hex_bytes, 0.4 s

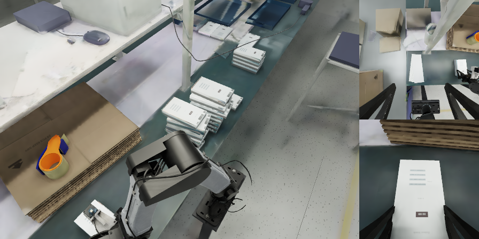R -222 785 192, -56 75 35, 56 2 83, 84. L -468 412 -116, -40 87 30, 58 -1 81, 95. Camera 834, 1 77 63, 100 -1 0

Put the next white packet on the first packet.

8007F98008068077F22E2800800800800800800000
